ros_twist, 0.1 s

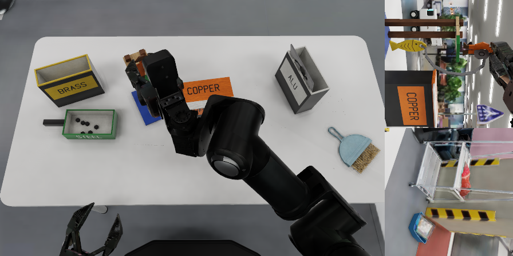R 536 122 287, 84 42 -33, 44 -90 0, 34. L 220 219 104, 91 -39 9, -40 -92 0, 67. Camera 145 8 848, 37 -1 -93, 0 -100 1

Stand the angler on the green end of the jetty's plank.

right_twist: {linear: {x: 0.009, y: -0.011, z: -0.023}, angular: {x: -0.05, y: -0.03, z: -0.02}}
right_gripper: {position: 0.022}
left_twist: {linear: {x: 0.000, y: 0.000, z: 0.000}, angular: {x: 0.00, y: 0.00, z: 0.00}}
left_gripper: {position: 0.068}
